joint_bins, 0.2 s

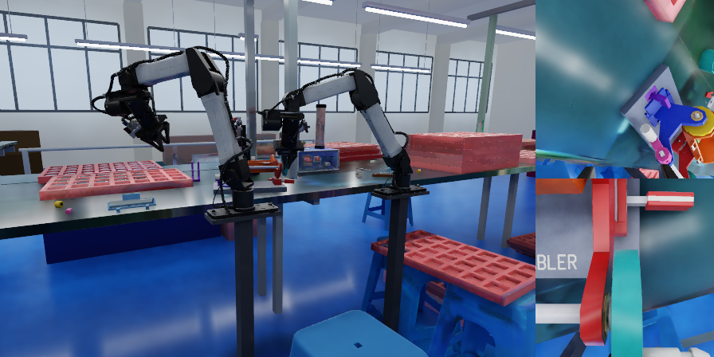R joints 72 122 105 -72 22 88, 190 66 109, 36 -9 -93, -28 -96 -1, 10. L joints 47 106 97 -86 38 8, 296 480 193, 39 -47 -79, 53 -59 61, 35. Camera -882 649 288, 89 -42 -18, -43 -90 0

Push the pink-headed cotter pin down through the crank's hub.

124 128 132 124 116 124 0 137 134 138 130 125 150 99
